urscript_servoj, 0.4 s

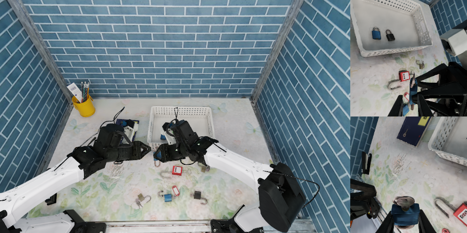R joints 41 82 58 -23 -22 31, 251 0 169, 22 69 -69, 39 -71 -59, 35. L joints -37 69 50 -19 15 -39, 258 50 204, 44 -67 -60, -28 -74 62, 21. Camera -130 -51 868, 64 -2 -77, -1 -100 1
servoj([0.7082, 1.4394, 1.0064, -0.3972, -0.3847, 0.5373]) # right
rq_move(158) # right
servoj([-0.6529, 1.2048, 0.8661, -0.3294, 0.2699, -0.6821]) # left
rq_move(197) # left

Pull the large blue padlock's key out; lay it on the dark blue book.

servoj([0.7470, 1.4692, 1.0816, -0.5178, -0.2499, -0.0972]) # right
rq_move(255) # right
servoj([-0.6142, 1.3405, 1.0046, -0.4679, 0.4194, -0.6040]) # left
rq_move(198) # left
